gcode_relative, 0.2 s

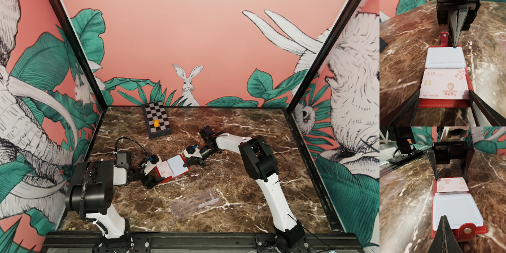R 333 74 25, -39 82 -42, 91 42 -2, 0. L 299 201 23, 39 -74 -55, -88 -47 0, 84. Camera -124 67 878, 64 -1 -77, 0 -100 2

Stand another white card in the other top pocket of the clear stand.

T1 G91 G1 X2.7 Y-1.8 Z12.2 A0.8 B-0.2 C0.4 S0.0
T2 G91 G1 X-0.5 Y-2.2 Z14.4 A0.0 B0.2 C-0.1 S81.1
